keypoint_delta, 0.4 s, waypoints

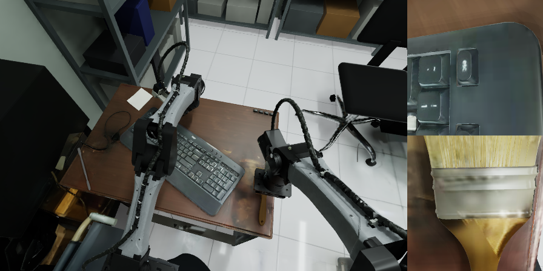R 194 654 172, 1 100 -3, 98 -2 -21, 38. L -161 673 462, -66 74 13, 57 38 73, 93. Camera 705, 0 87 50, 100 0 0

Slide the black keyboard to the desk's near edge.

R560446479493499508505501503 L501493500499498500503505505
